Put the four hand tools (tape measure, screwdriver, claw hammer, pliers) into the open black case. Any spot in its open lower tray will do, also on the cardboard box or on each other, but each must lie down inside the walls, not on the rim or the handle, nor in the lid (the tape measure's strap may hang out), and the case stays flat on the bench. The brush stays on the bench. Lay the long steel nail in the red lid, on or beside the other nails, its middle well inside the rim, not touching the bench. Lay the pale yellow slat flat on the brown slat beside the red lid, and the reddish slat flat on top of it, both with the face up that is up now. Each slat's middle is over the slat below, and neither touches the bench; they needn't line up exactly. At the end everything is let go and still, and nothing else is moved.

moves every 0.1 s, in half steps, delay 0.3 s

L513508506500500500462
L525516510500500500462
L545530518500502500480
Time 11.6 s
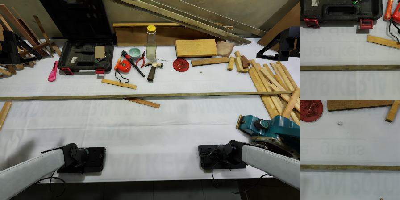C569 R587558309498588547600500505095 L409555301496587550600503503095

L558536524
L563536528507498503500
L563534531509496503500
L559532536511494502500
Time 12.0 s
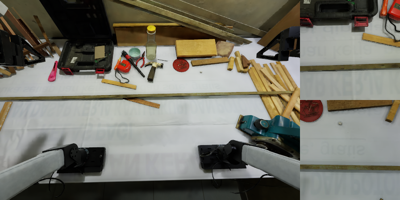C569 R587558309498588547600500505095 L415559302498588547600502500057

L557530537511494502500
L557530540511494502500
L559534540511496502500
L559540543508496502500
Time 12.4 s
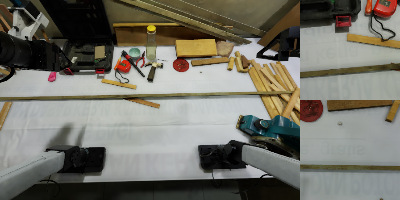C569 R587558309498588547600500505095 L427567306500588547600503495057

L561542544508498502500
L561540544508498502500
L563540543508500502500
L565540542508500502500
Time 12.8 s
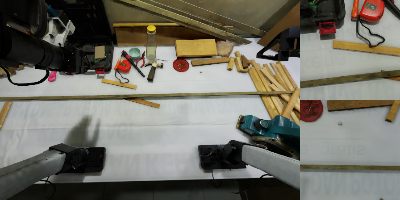C569 R587558309498588547600500505095 L439574310500587549600504492057

L565542542508500502500
L565542542508500502500
L565542542508500502500
L565542542508500502500
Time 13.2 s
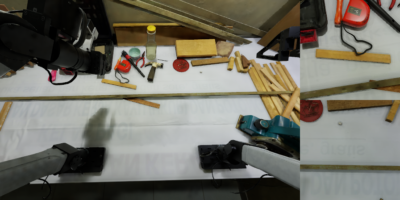C569 R587558309498588547600500505095 L450581315501587550599506487057

L566544540508502502500
L568542539508502502500
L569542541508502502500
L569538541510502501500
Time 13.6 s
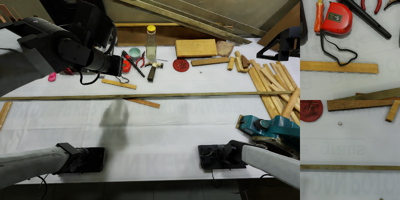C569 R587558309498588547600500505095 L462589320503586551598507484057

L571532544512502500500
L574524548513502499500
L576522551513500499500
L571522547511500498500
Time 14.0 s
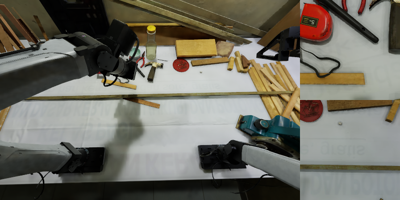C569 R587558309498588547600500505095 L473599323503586550597509479057

L565524542509500499500
L553520535509498499500
L546516530507498500500
L540512529507498500500
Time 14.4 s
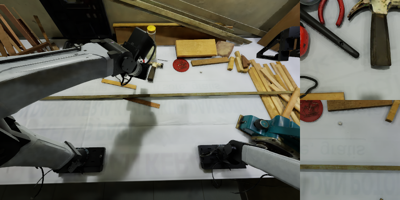C569 R587558309498588547600500505095 L485606328505585552597509476057

L535510528507496500500
L530510524507496500500
L525510520506496501500
L521508518
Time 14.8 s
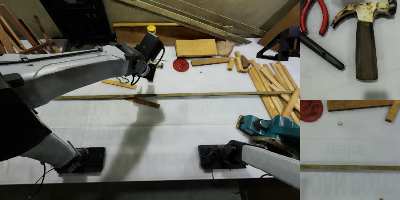C569 R587558309498588547600500505095 L492610332506585553596509475057

L518504517
L517504515
L517506515
L517506515
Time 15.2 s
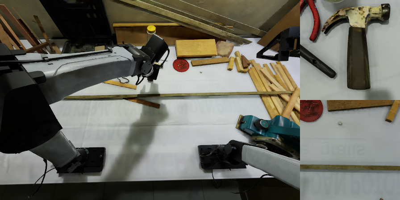C569 R587558309498588547600500505095 L496612333505584554596510475057

L513504513
L508502512
L504500509
L503500508
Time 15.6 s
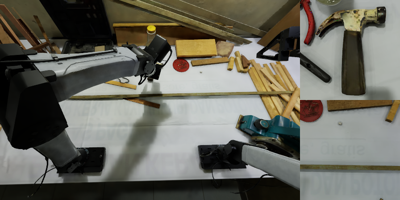C569 R587558309498588547600500505095 L498613334506584554596510475057

L503500508
L503500508
L503498508
L502498506
hold
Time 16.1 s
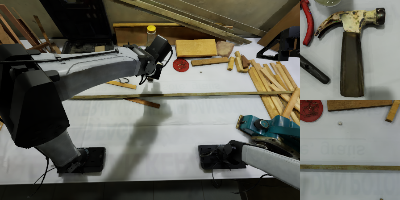C569 R587558309498588547600500505095 L498613335505584554596510476057

hold
hold
hold
L505512511
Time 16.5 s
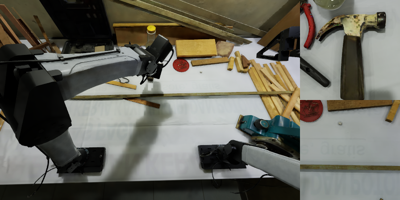C569 R587558309498588547600500505095 L499613336504583556597511477057

L509520525
L512538545
L511550555
L505538542
L499532536
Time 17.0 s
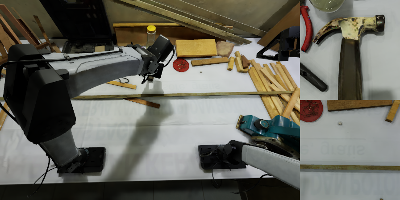C569 R587558309498588547600500505095 L500615338504583556597511477057

L500524533499500498500
L506524534
L502530532
L496532524
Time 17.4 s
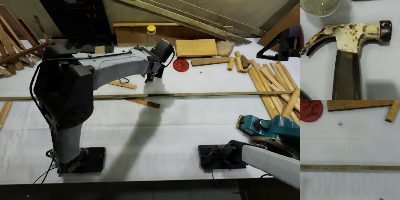C569 R587558309498588547600500505095 L502622344503583555597512478057

L497526521
L499518520
L502514518
L501514516
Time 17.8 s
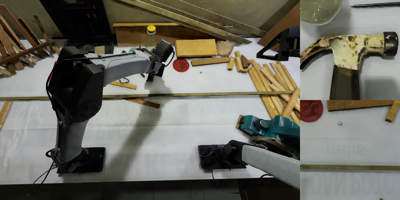C569 R587558309498588547600500505095 L503627348502583556597512479057

L500516514
L496516512
L496514512
L497510509
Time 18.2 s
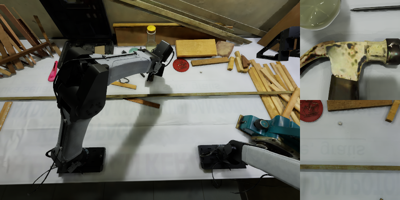C569 R587558309498588547600500505095 L503629350502583556597512479057

L498506508
L498504504
L498504504
L498504504
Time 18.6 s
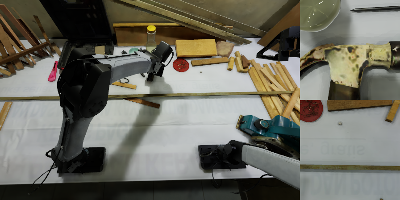C569 R587558309498588547600500505095 L503630351502583556597512479057

L498504504
L497504502
L497504502
hold
hold
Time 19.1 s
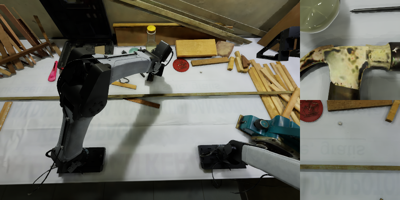C569 R587558309498588547600500505095 L503631351503583556597511478057

hold
hold
hold
L500502500500500500461
